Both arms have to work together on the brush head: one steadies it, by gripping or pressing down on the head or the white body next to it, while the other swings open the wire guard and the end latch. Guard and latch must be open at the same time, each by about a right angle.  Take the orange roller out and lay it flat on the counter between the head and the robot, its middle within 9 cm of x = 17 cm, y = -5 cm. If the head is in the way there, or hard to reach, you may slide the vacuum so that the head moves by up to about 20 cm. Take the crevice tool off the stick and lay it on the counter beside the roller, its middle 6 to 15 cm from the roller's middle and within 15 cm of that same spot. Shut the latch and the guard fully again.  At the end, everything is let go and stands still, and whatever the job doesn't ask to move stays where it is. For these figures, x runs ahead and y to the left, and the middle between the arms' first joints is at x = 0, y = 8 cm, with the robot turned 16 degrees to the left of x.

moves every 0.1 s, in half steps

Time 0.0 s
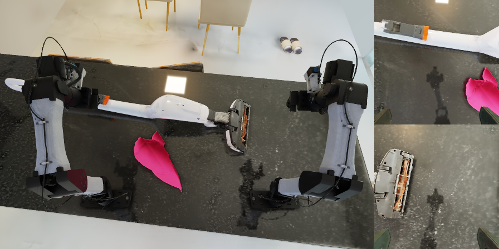C560 R608668368502588547600499498092 L412669372503587549600498498092

R493522516498502508476 L551516514498510500460
R486546533497502516476 L601532527498522502460
R478562545497504524489 L636544538496528502460
R470568547495504530500 L638548535496524502460
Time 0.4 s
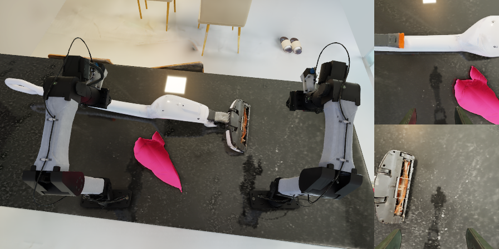C560 R607676373498589545600504497069 L430673376511587548598499481031

R466564548498506532500 L634550540494520502460
R462562548498504534500 L634552538494518502479
R460562548498504534500 L634552540494520502500
R458564548496504536500 L636550540496522504500
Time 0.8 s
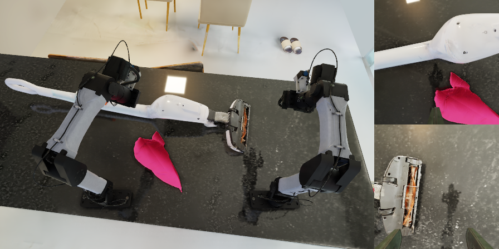C560 R605687381487589544598518493069 L455682382517589542593499464000

R458564546496504536500 L638546541498522504500
R456564546496504536500 L642532547502524502500
R456562546496504534500 L643524549504524500500
R456562546496502534500 L645524549504526498500
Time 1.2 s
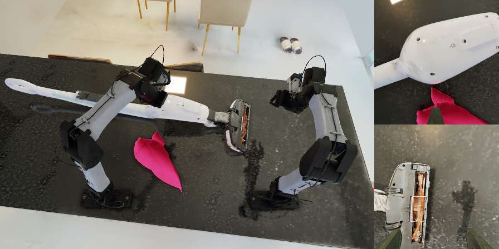C560 R601699390476587543594531489069 L479692389521591536587500450000

R456562544496502536500 L648528547504528498500
R456562544496502536500 L650530547502530498500
R454562542496504536500 L648536543502532498500
R452564540494504538500 L640546537500534500500
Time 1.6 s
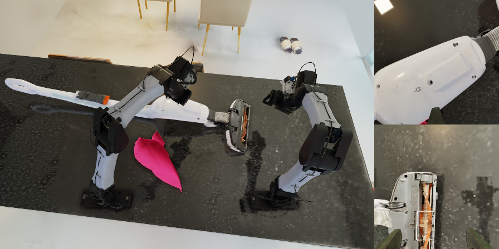C560 R597710398465583544588545486069 L503699397525591532579501438000

R447564533493502530500 L607560525500526500500
R443566527495500524500 L581570518502516498500
R437564519497498516500 L551568510502510496500
R436566511497500512500 L534566504502506496500
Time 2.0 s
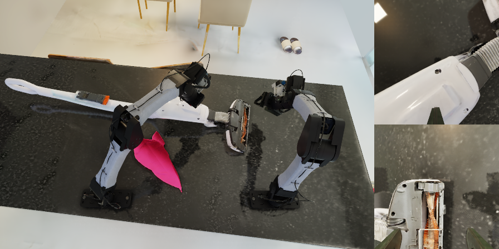C560 R590721403458580544584552486069 L515710402528590532574501433000

R452544504494500510500 L516574495
R472524497494502508500 L510570490496504502500
R488506501498502506500 L510560490
R490500502 L508556490
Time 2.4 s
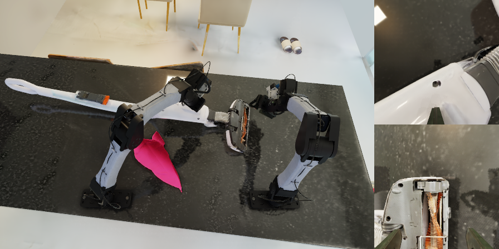C560 R587726403457580542583553484069 L517718403529590533574501432000

R490498502 L499570482492504504500
R490498502 L493584476488504507500
R490498502 L491580470486504511500
R490500500 L486572467485504513500
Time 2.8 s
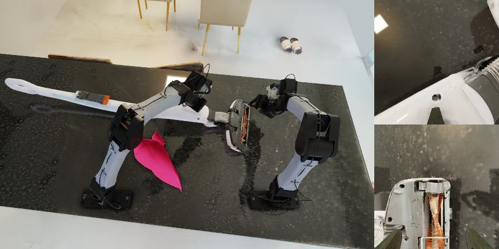C560 R586725403456579543582554484069 L519720405534586538574501432000

R494500498 L484570465483504515500
R496502498 L484570465483504515500
L484570465483504515500
L484570465483504515500
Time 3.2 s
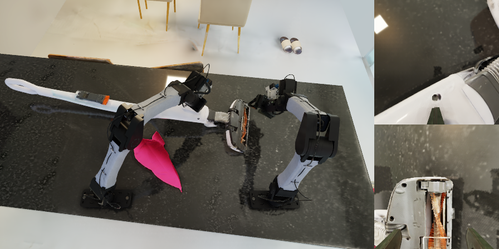C560 R585726403455579542582555484069 L519720405534586538574501432000

L484570465483504515500
L484570465483504515500
R501510520 L484570465483504515500
R500518536500500502500 L484570465483504515500
R500518546 L484570465483504515500
R500500552506502502500 L484570465481504515500
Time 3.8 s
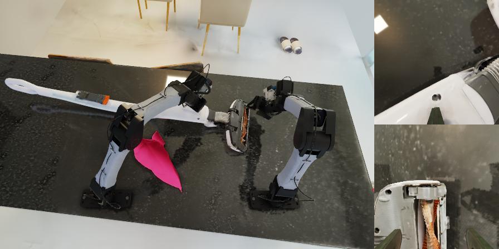C560 R585732405454580539581555482069 L519720405534586538574501432000

R500486552510502502500 L484570465483504515500
R502480542510502502500 L484570465483504515500
R500486534508500502500 L484570465483504515500
R500488532508500502500 L484570465481504515500
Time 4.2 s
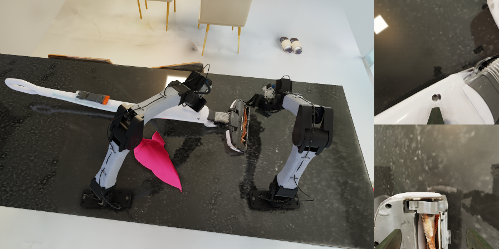C560 R585733409454579541581556482069 L519720405534586538574501432000

R498490532508500502500 L484570465481504515500
R497488530506500500500 L484570465483504515500
R495488526506500500500 L484570465483504515500
R495490526508502500500 L484570465481504515500
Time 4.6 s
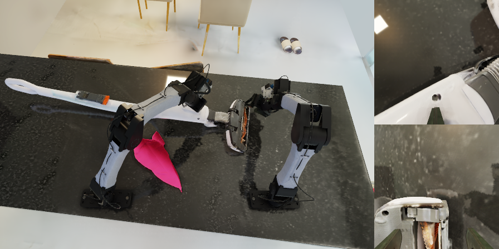C560 R584735410453579540580557483069 L519720405534586538574501432000

R497488522508502500500 L484570465481504515500
R501490516 L484570465483504515500
R503492512 L484570467483504515500
R503492512 L484570465481504515500
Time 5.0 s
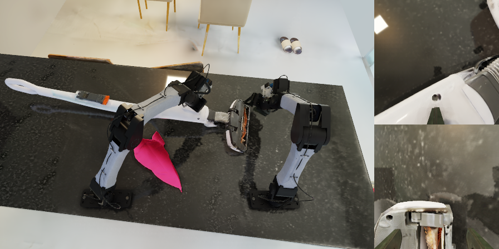C560 R583734412453577542580558484069 L519720405534586538574501432000

R503492512 L484570465481504515500
R503490512 L484570465483504515500
R503490512 L484570465483504515500
R503490512 L484570465481504515500
R502492510 L484570465481504515500
R502494506 L484570465483504515500
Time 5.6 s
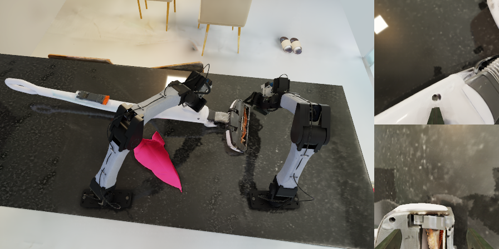C560 R583733413453577543580558484069 L519720405534586538574501432000

R502498504 L484570465483504515500
L484570465481504515500
L484570465481504515500
L484570465483504515500
R500506500 L484570465483504515500
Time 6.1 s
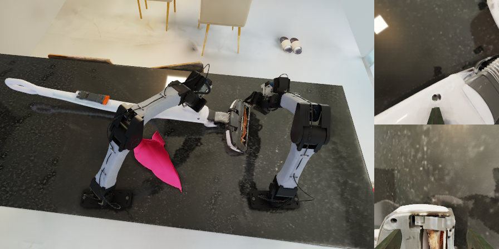C560 R583733413453577544580558484069 L519720405534586538574501432000

R498512500 L484570465481504515500
R496512498 L484570465481504515500
R496516494 L484570465483504515500
R494520492 L484570465483504515500
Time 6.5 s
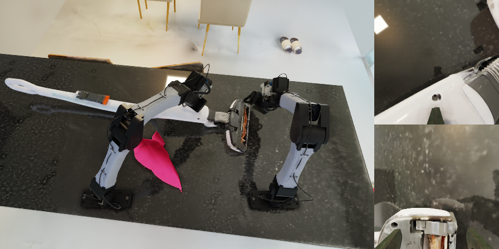C560 R583733414453576545580558485069 L519720405534586538574501432000

R496520490 L484570465481504515500
R495524486494500500500 L484570465481504515500
R495530484494500498500 L484570465483504515500
R495528484494500498500 L484570465483504515500
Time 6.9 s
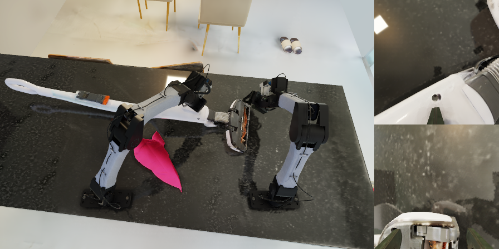C560 R582734416454576546581558486069 L519720405534586538574501432000

R495532480492500500500 L484570465481504515500
R495534478492502500500 L484570465481504515500
R497534478492502500500 L484570465481504515500
R497530474490502500500 L484570465483504515500
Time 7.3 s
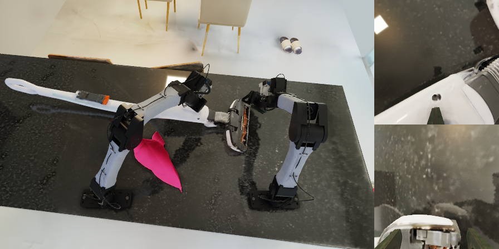C560 R581735417454575547580558487069 L519720405534586539574501432000

R497530474490500500500 L484570465481504515500
R500500500500500500500 L484570465481504515500
L484570465483504515500
L484570465483504515500
L484570465481504515500
R500500500500500500495 L484570465481504515500
R500500500500500500495 L484570465481504515500
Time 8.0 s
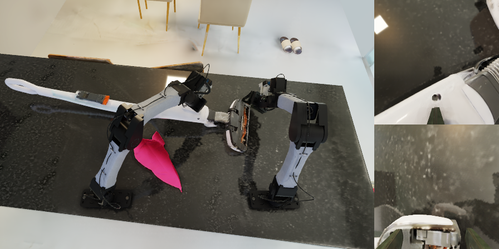C560 R581735417454575547580558487065 L519720405534586539574501432000

R500500500500500500494 L484570465481504515500
R500500500500500500494 L484570467483504515500
R500500500500500500494 L484570465481504515500
R500502500500500500494 L484570465481504515500
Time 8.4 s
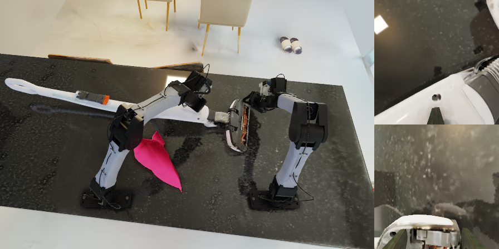C560 R581735417454575547580558487056 L519720405534586539574501432000

R500500500500500500494 L484570465481504515500
R500500500500500500494 L484570467481504515500
R498500498500500500494 L484570467481504515500
R498498498500500502494 L484570467483504515500
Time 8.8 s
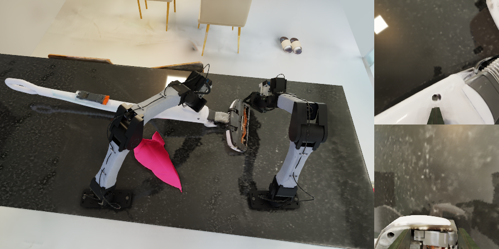C560 R582735417455576547581557486050 L519720405534586538574501432000

R496498498500498502494 L484570465483504515500
R496498498500498502495 L484570465481504515500
R496498498500498502495 L484570465481504515500
R498498498500498502507 L484570465481504515500
L484570467483504515500
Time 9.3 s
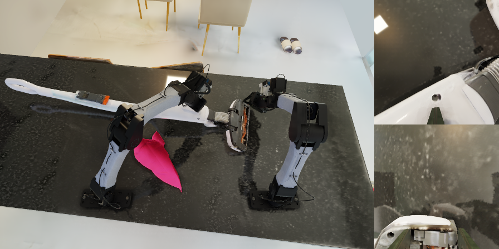C560 R582735417455576547581557486050 L519720405534586538574501432000

L484570465481504515500
L484570465481504515500
L484570467483504515500
L484570467483504515500
L484570465481504515500
L484570465481504515500
L484570465481504515500
L484570467483504515500
L484570467483504515500
R500496500503498516500 L484570465481504515500
R502494498505498530500 L484570465481504515500
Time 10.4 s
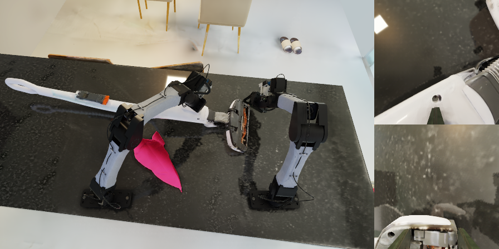C560 R581735417451573547579560488050 L519720405534586538574501432000

R502494496508498542500 L484568467483504515500
R504496492506500548500 L484568467483504515500
R506496490504500548500 L484568467483504515500
R505498488504500550500 L484568467483504515500
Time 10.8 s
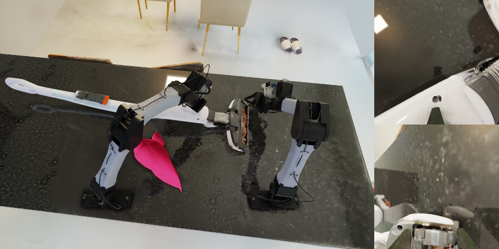C560 R581734418437559551566575494049 L519720405534586538574501432000

R503500486500502536500 L484568467483504515500
R503504484493502522500 L484568467483504515500
R505514484488504509507 L484568467483504515500
R511522487490508502500 L484568469483504515500
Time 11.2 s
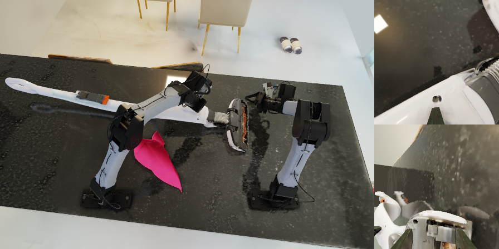C560 R580731418427546551553585500046 L519720405534586538574501432000

R514524489490510498500 L484568469483504515500
R516526491490510498507 L484568469483504515500
R516522493492508496500 L484568469483504515500
R512518497494508496500 L486566469483504513500
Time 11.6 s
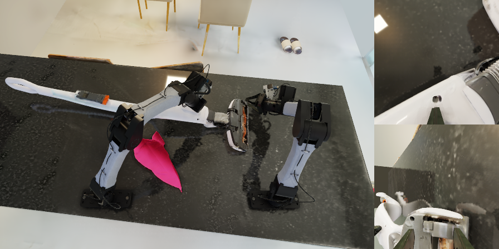C560 R581732416427546551552585496042 L519720405534586538574501432000

R510514500496506496508 L486566469483504513500
R508510502498504496500 L486566469483504513500
R506508502 L486566469483504513500
R506506502 L486566469483504513500
R504506502 L486566469483504513500
R504506502 L486568469483504515500
R504504502 L486566469483504513500
R504504502 L486566469483504513500
R504504500 L486566469483504513500
R504504502 L486566469483504513500
R504504502 L486566469483504513500
R504504502 L486566469483504513500
R504504500 L486566469483504513500
R502504500 L484566469483504515500
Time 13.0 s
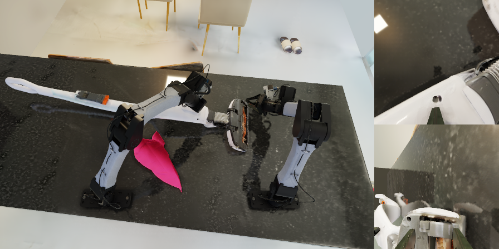C560 R581733416428547551552585494040 L519720405534586538574501432000

R502504502 L484566469483504513500
L486566469483504513500
R492496496 L486566469483504515500
R486486495502494506500 L484566469483504513500
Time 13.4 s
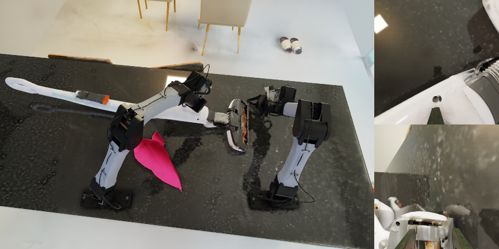C560 R584736417432551553555583491040 L519720405534586538574501432000

R486484495502494506500 L486566469483504513500
R486486495502494506500 L486566469483504513500
R488486497502494506530 L486566469483504513500
R488486497502494506530 L486566469483504515500
R492488498502496504513 L484566469483504513500
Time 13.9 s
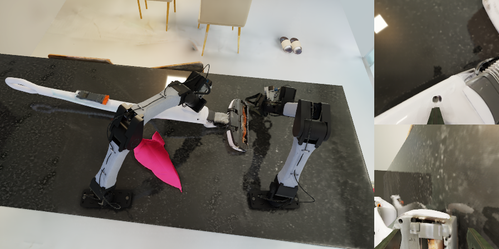C560 R583735416430549552554584492069 L519720405534586538574501432000

R496490500 L486566469483504513500
R498492502 L484566469483504513500
R500494502 L486566469483504513500
R502494502 L486566469483504513500
R502494502 L484566469483504513500
R500494502 L484566469483504513500
R500494502 L486566469483504513500
R502494502 L486566469483504513500
R502494502 L484566469483504513500
R500494502 L484566469483504515500
R500494502 L486566469483504515500
R500496502 L486566469483504513500
R502496502 L486566469483504513500
R502496502 L486566469483504513500
L486566469483504513500
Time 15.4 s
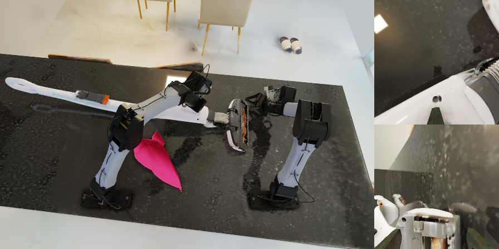C560 R582734416429549551553585493069 L519720405534586538574501432000

L486566469483504513500
L486566469483504513500
L486566469483504513500
R500496500495500484500 L486566469483504513500
R500492500493498470500 L486566469483504513500
R507482512498498456500 L486568469483504513500
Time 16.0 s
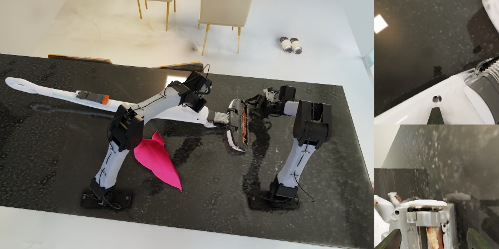C560 R582735413432557546558580486069 L519720405534586538574501432000

R507472524506494450500 L486566469483504513500
R509476524503494446500 L484566469483504513500
R511484521501496444500 L486566469483504513500
R513486519499496444500 L486566469483504513500
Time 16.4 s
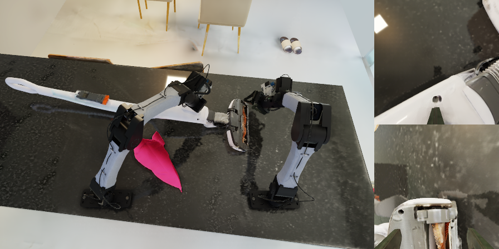C560 R582731413445573540575564486069 L519720405534586538574501432000

R515486517499496444500 L486566469483504513500
R515488519502498448500 L486566469483504513500
R511492521502498454500 L486566469483504513500
R507500520502500466500 L486566469483504513500
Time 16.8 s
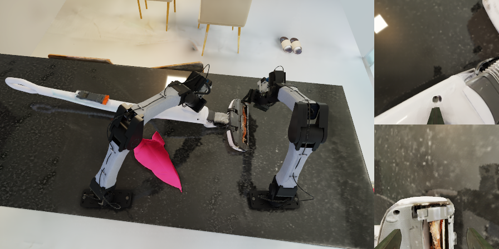C560 R581730413461585536588546488069 L519720405534586538574501432000

R505506520503502478500 L484566469483504515500
R505512514501504486500 L486566469483504513500
R505510514502502492500 L486566469483504513500
R503508512502502494500 L486566469483504513500
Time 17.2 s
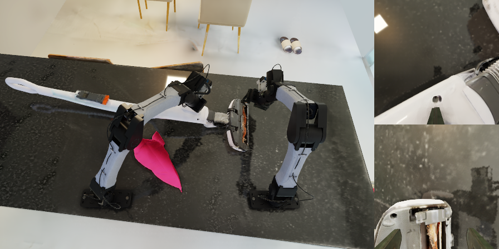C560 R582730414466587536591541488069 L519720405534586538574501432000

R501508512 L486566469483504513500
R501508512 L486566469483504513500
R501508512 L486566469483504513500
R498508510 L484566469483504515500
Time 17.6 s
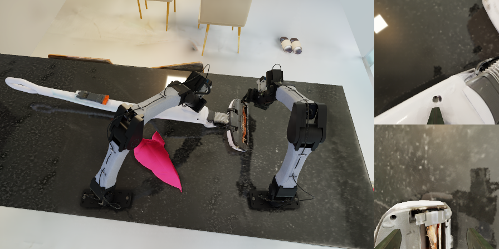C560 R582730414467587537591540488069 L519720405534586538574501432000

R498508508 L486566469483504513500
R500508506 L486566469483504513500
R500510504 L484566469483504513500
R500512500 L486566469483504513500
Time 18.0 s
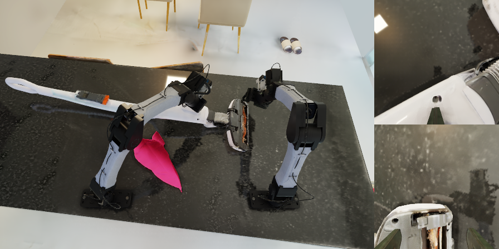C560 R582730415468587538591539489069 L519720405534586538574501432000

R500510498 L486566469483504513500
R500504498 L486566469483504513500
L486566469483504513500
L484566469483504513500
R498508498 L486566469483504513500
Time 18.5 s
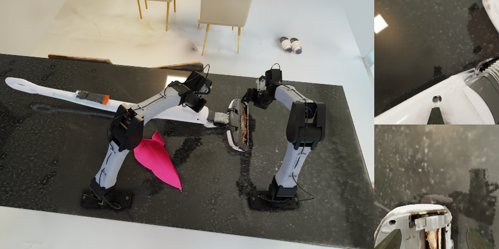C560 R582731415468587538591539489069 L519720405534586538574501432000

R494512498 L484566469483504513500
R494514496 L484566469483504513500
R494518492 L486566469483504513500
R493522488 L486566469483504513500
